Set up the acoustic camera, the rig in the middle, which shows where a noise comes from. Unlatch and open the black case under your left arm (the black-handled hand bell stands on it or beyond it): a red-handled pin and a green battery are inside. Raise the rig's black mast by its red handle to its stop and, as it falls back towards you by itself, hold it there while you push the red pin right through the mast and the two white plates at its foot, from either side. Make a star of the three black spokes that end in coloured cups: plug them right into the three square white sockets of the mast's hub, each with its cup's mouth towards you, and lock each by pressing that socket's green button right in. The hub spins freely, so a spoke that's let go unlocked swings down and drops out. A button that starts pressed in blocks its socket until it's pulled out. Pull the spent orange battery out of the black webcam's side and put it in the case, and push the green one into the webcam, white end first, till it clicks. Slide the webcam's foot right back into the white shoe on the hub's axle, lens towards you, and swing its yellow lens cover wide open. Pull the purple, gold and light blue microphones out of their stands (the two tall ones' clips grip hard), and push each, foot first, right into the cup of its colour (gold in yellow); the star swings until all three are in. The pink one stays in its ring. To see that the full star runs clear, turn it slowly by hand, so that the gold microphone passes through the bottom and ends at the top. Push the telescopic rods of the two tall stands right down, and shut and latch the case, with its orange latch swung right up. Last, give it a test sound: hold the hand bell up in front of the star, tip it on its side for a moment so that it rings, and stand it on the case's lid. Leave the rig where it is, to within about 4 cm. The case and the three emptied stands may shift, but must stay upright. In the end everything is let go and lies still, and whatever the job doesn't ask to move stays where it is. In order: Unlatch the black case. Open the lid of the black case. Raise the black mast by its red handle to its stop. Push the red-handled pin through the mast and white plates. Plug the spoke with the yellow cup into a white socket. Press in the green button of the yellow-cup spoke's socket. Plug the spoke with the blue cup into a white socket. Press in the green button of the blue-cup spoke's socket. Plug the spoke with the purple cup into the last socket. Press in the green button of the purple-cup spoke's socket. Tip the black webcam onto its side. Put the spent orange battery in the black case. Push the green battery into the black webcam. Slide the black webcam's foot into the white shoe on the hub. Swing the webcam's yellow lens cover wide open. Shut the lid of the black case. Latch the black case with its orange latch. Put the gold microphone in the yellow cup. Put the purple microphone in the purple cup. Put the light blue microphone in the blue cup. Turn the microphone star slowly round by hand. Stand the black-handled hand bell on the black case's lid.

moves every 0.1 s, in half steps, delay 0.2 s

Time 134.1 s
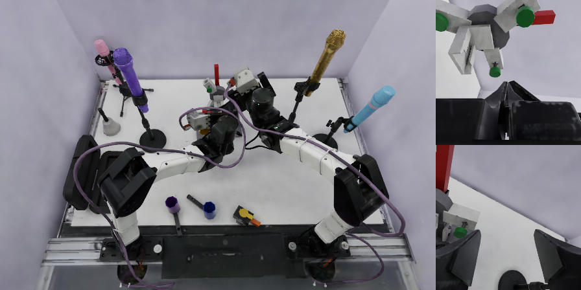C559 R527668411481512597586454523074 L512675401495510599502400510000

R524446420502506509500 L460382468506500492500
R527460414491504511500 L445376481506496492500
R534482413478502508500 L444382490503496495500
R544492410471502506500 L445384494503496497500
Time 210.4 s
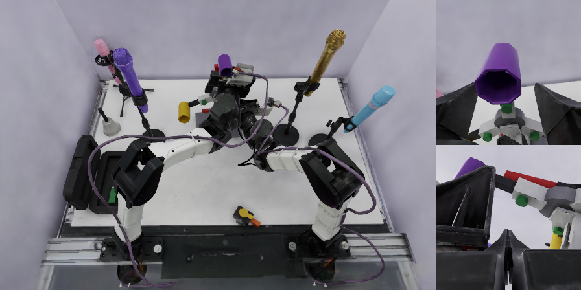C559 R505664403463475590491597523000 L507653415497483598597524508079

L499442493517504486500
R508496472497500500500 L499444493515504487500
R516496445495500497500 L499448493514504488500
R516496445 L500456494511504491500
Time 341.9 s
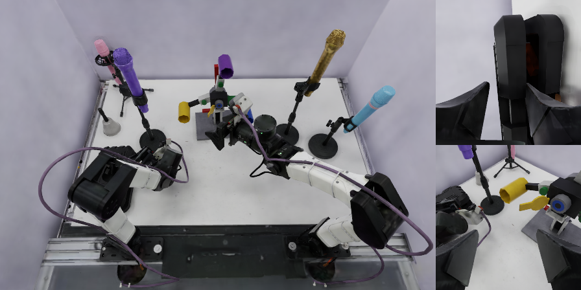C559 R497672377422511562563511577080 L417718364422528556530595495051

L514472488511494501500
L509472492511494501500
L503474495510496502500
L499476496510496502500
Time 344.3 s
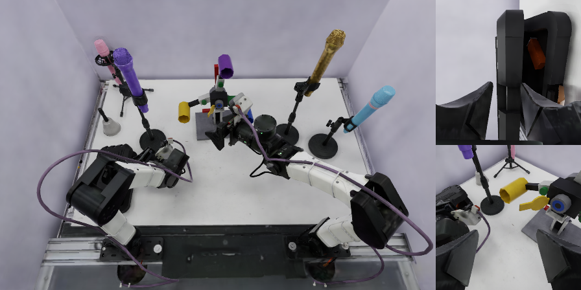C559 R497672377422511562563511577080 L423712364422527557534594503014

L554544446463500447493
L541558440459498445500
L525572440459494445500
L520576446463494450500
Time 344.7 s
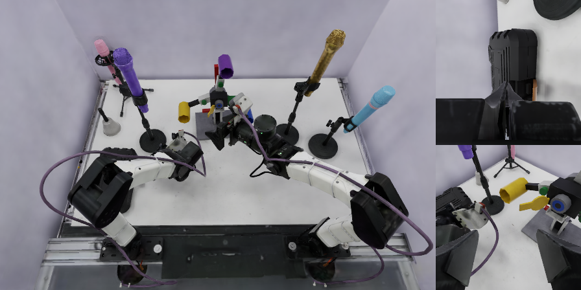C559 R497672377422511562563511577080 L435712363433547557555583497000

L515574453467494455500
L508570457471496462500
L501566457473496468500
L499560462477496472500
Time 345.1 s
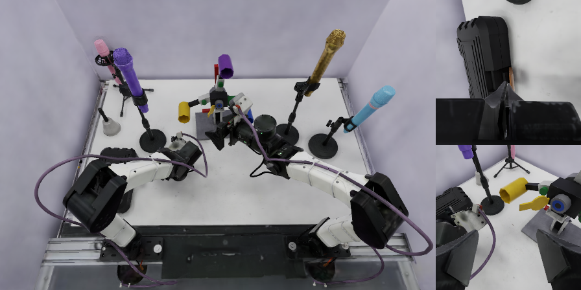C559 R497672377422511562563511577080 L438719359443565551571570490000

L500552466479498476500
L500548469480498480500
L500544469482500481500
L498544470482500481500
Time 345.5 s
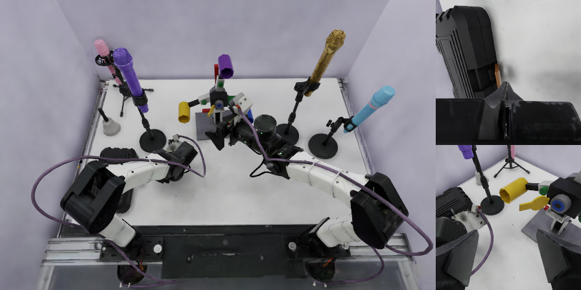C559 R497672377422511562563511577080 L438724357449572546577563488000

L497542469483500483500
L497536471483500486500
L497528474485502489500
L498524476485502492500
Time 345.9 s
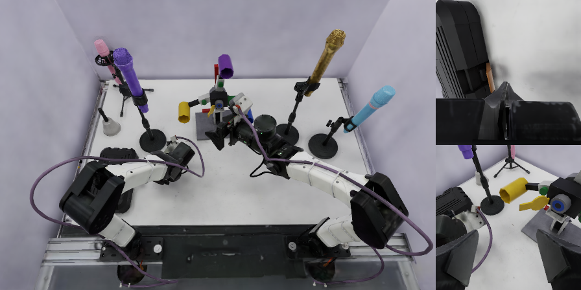C559 R497672377422511562563511577080 L439727356452576544581558488000

L495522475486502493500
L495522475485502494500
L495522475486502496500
L495518478488502495500
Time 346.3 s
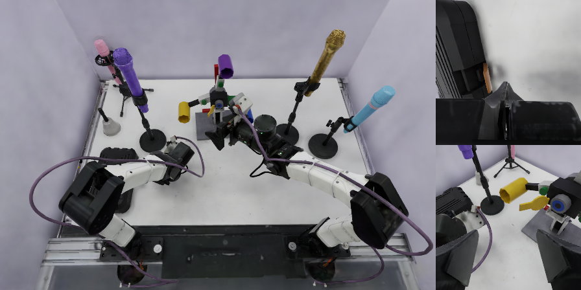C559 R497672377422511562563511577080 L439727356453577544582556488000

L497514484490502498500
L498506491496502498500
hold
hold
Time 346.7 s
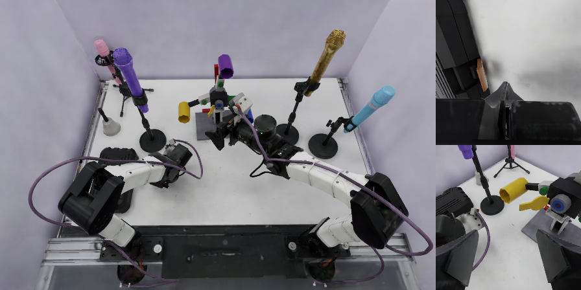C559 R497672377422511562563511577080 L438730353455580540583554484000

hold
hold
hold
L483504504
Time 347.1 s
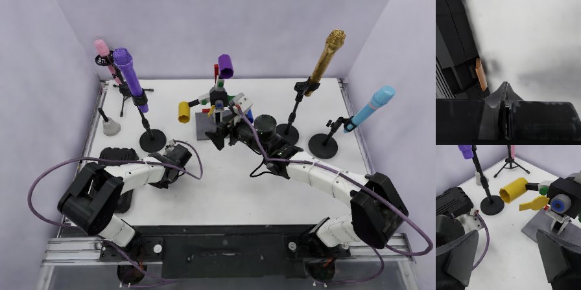C559 R497672377422511562563511577080 L438730353455580540583554484000

L467508504501502502500
L457496505
L458482506
L465466511502506499500
L465462508502506499500
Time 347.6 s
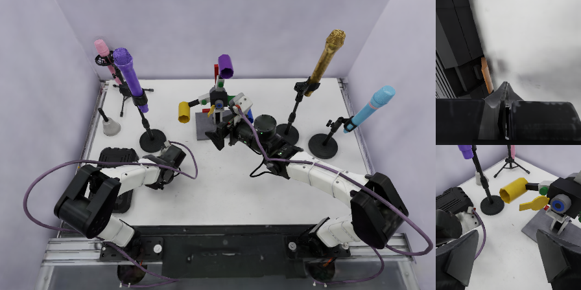C559 R497672377422511562563511577080 L432730352454580539582555485000

L457468502498506501500
L452474496495506504500
L458486494493504504500
L468494493493504504500
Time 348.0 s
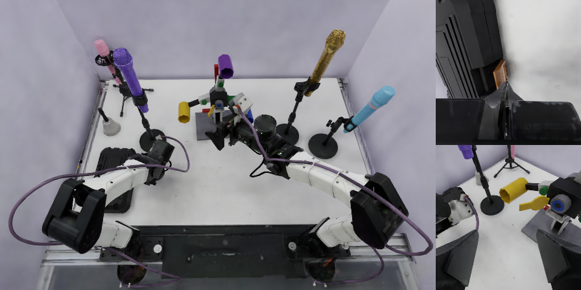C559 R497672377422511562563511577080 L427724354456579543583553486000

L492494494493504504500
L510492494494504502500
L529480494494502502500
L543468495
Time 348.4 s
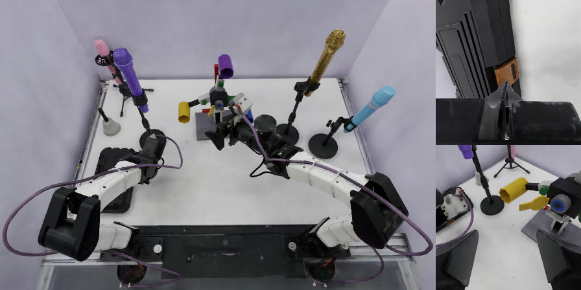C559 R497672377422511562563511577080 L424723354457580542583553485000

L538468502
L521476503
L502492496498492504500
L496496495498494507500
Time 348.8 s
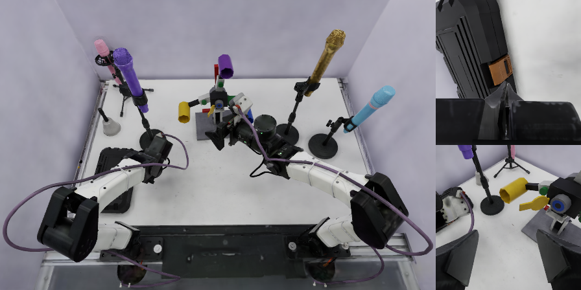C559 R497672377422511562563511577080 L430719354459581543583552480000

L497496503500494506500
L497494505501494504500
L500494506501496504500
L500494506
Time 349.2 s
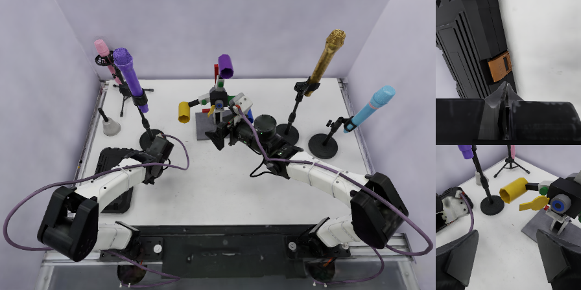C559 R497672377422511562563511577080 L429719352457581540583553481000

L501496504
hold
hold
hold
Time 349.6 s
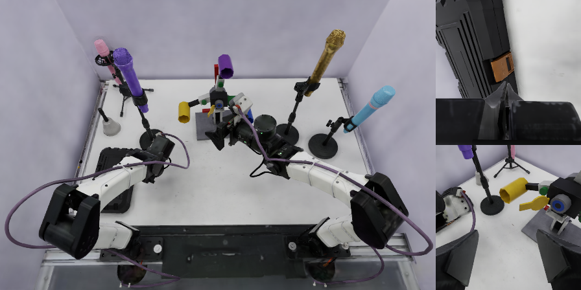C559 R497672377422511562563511577080 L429719353456580540582554483000

hold
hold
R540474516497510500485
R578448531495520497485
R613424544492530494489
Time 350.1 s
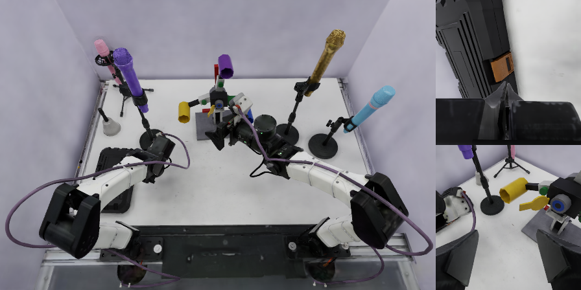C559 R497672377422511562563511577076 L429719353456580540582554483000

R630396545492534494500
R630392539490534495500
R631414534484532490500
R618452526480528488500
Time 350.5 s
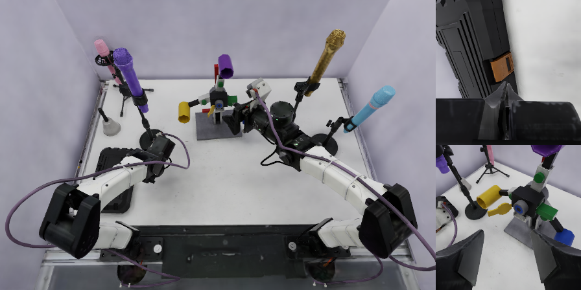C559 R515658386434511574575511565065 L429719353456580540582554483000

R606478518477522488500
R594488509479518491500
R568492500484510493500
R568484497488510495500
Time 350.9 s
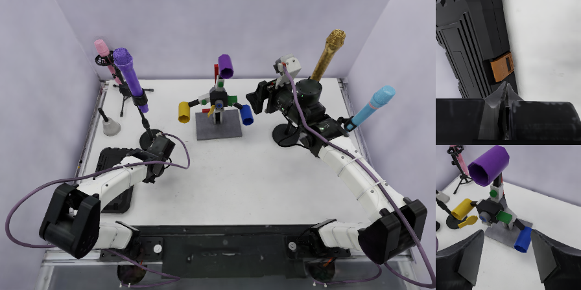C559 R532650393447518583585513552065 L429719353456580540582554483000

R571484497490508495500
R586482503492510496500
R571482500495508497500
R570480499493508498500
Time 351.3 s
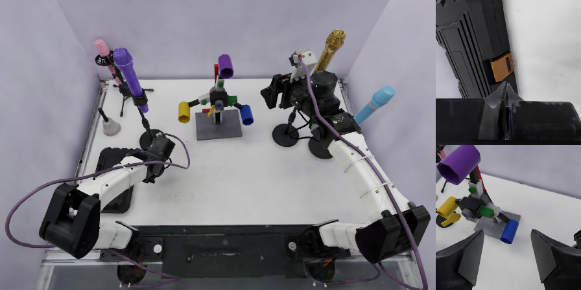C559 R544649396454523586589514544065 L429719353456580540582554483000

R567480499493506498500
R581476503493508498500
R569484504493508498500
R565494505490506498500
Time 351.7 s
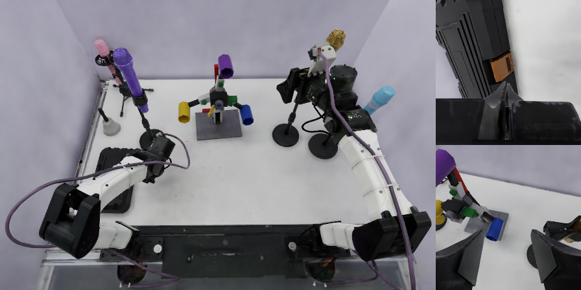C559 R556645398460523589592515537065 L429719353456580540582554483000

R565498505490506498500
R577494508490508498500
R569492504492508496500
R554492502493504498500
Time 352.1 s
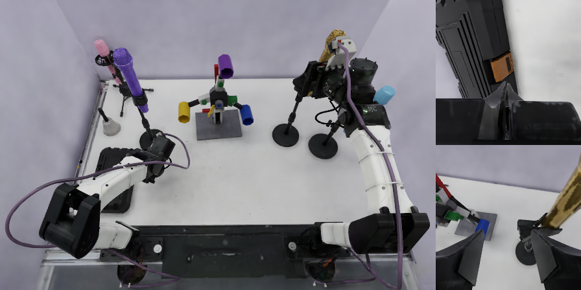C559 R568644401467526591594515530065 L429719353456580540582554483000

R540494498492502499500
R538494499492502499500
R536494499492502499500
R529496497494500500500
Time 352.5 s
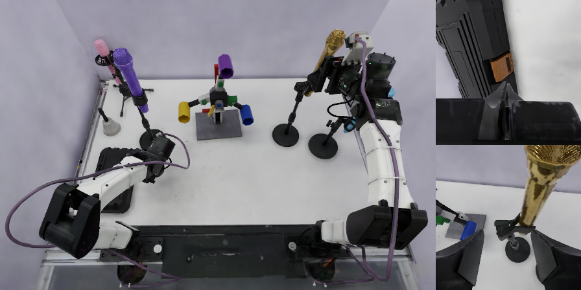C559 R577643403472528592596516525065 L429719353456580540582554483000

R522498495
R518498493494500500500
R516496494
R515494496
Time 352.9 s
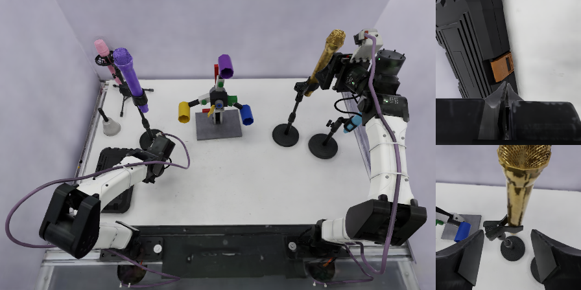C559 R582642404474529592596516522065 L429719353456580540582554483000

R517494496496500498500
R515496496
R508498494
R504498492
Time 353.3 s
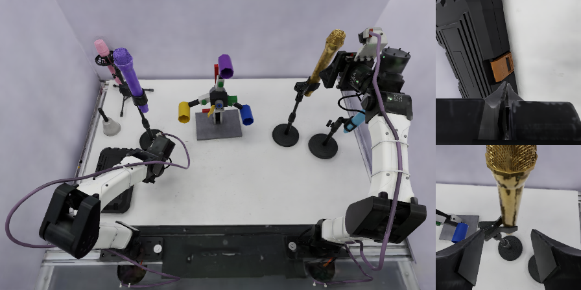C559 R584642404475529592596516521065 L429719353456580540582554483000

R501498492
R501498492
R499496493
R499496493
R499498493
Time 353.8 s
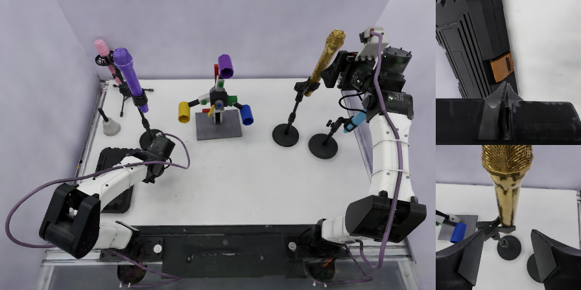C559 R585642404475530592596516521065 L429719353456580541582554483000

R500500494
R499502496
hold
hold
